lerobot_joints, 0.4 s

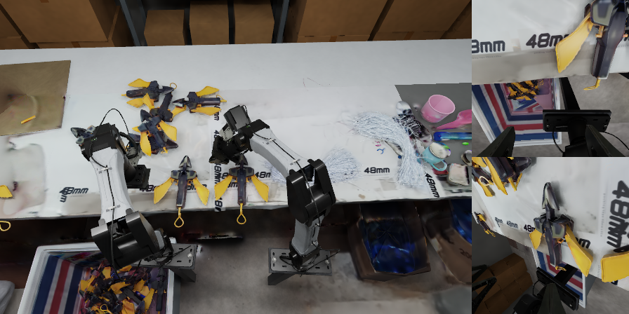R joints 33 105 85 -46 -37 44, 296 85 149, -7 67 -74, -8 -74 -67, 0. L joints 26 74 71 -87 0 25, 175 316 172, -1 -1 -100, 3 -100 1, 70. Camera -154 -6 969, 49 1 -87, 4 -100 1
{"right_j1.pos": 33.3, "right_j2.pos": 105.4, "right_j3.pos": 84.5, "right_j4.pos": -46.2, "right_j5.pos": -36.8, "right_j6.pos": 44.2, "right_grip.pos": 0, "left_j1.pos": 26.4, "left_j2.pos": 74.3, "left_j3.pos": 70.8, "left_j4.pos": -86.9, "left_j5.pos": 0.4, "left_j6.pos": 24.9, "left_grip.pos": 76}

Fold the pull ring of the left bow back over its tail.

{"right_j1.pos": 30.7, "right_j2.pos": 106.4, "right_j3.pos": 97.9, "right_j4.pos": -61.7, "right_j5.pos": -30.5, "right_j6.pos": 36.3, "right_grip.pos": 43, "left_j1.pos": 26.0, "left_j2.pos": 74.4, "left_j3.pos": 70.7, "left_j4.pos": -86.9, "left_j5.pos": -0.2, "left_j6.pos": 24.9, "left_grip.pos": 76}
